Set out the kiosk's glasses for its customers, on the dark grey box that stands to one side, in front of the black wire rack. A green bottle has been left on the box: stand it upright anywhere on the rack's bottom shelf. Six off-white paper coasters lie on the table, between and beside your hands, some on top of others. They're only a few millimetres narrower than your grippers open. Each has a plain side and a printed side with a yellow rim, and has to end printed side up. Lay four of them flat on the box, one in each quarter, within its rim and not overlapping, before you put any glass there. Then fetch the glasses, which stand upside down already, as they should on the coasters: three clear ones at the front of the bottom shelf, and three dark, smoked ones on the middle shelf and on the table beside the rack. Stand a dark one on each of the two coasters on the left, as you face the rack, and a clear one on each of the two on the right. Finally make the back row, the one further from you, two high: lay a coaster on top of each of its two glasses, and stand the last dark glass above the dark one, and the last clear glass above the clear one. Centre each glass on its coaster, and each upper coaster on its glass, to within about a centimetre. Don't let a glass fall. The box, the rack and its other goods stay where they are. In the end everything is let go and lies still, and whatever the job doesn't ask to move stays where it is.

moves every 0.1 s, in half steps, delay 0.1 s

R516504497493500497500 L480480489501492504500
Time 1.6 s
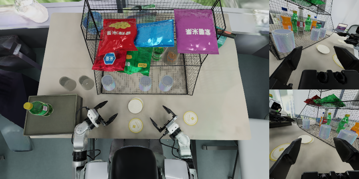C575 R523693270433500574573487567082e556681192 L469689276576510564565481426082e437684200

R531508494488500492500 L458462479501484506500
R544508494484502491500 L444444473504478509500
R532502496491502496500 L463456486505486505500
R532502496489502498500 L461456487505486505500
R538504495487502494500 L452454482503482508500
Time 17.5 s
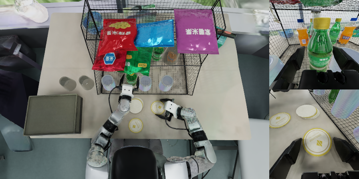C575 R529712278423557527534501594081e571672221 L493688317516506598599501484068e454688235

R500470500504500513500 L491490451
R504456501505506515500 L499486429498508500500
R507450503500512512500 L509488423496514503500
R507450503500514510500 L516490422494518503500
R509456503494520503500 L532502427489528508500
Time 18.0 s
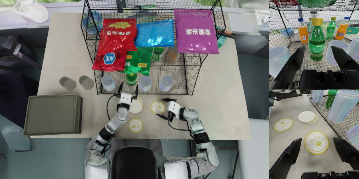C575 R531704278421552532539502592081e573669218 L493687302523510597597504476068e449689229

R514464501489524496500 L543514431484534511500
R520458498487528494500 L554526437480540514514
R522450496489530496500 L558534439476540512514
R529436491494532501500 L558540447474538515508
R533426490501532504500 L558540451472536515500
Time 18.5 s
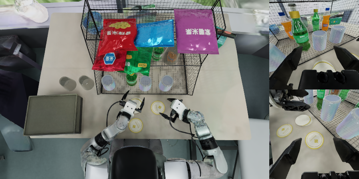C575 R537695277432558544559507581081e576663212 L504693290546528584586508450081e445688228

R521442494503522506500 L537530467479524510500
R527450493512520508500 L539534467479524510500
R538458487516520511500 L550536463478530512500
R547468481523522512500 L558542459474534515500
R542472486524516512500 L550546461474530515500
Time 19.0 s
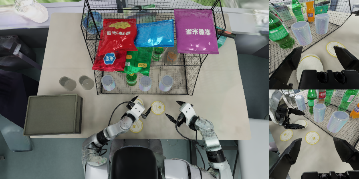C575 R543688274436551558570507571081e576661204 L513699283558542569574507433081e447687232

R537484489521512506500 L541540466478524512500e527502515
R526492495513506502500 L525526479487514506500
R523498494508506501500 L518520487491510506500
R521500492507506503500 L515516491493510505500
R523500490509508503500 L518518489491512508500
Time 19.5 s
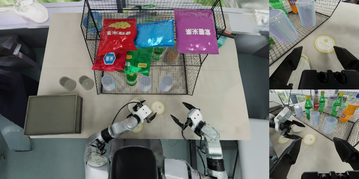C575 R548685272437540567574503568081e573664196 L519704278563553556565504424081e451687235

R521502492507506503500 L518514489491510506500
R517502493506504501500 L516512489492508503500
R517504493504504501500 L514512489492506501500
R515504491502506502500 L514510489492506501500
R517504491502506502500 L514510489492508501500
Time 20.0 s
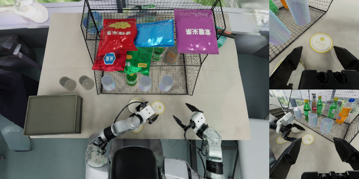C575 R551685271438535570575501566081e571665194 L522707276565557550560502420081e453687237

R513504494 L511508492494506503500
R511504494 L507506495
R507504495 L506502497
R505504495
R506504497
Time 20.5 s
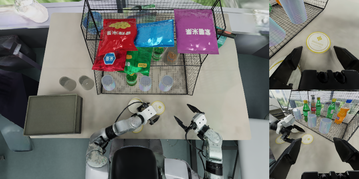C575 R552685271439534571576500565081e570666193 L524708275565560547558502419081e454686238

R506504497
R504502497
hold
hold
hold
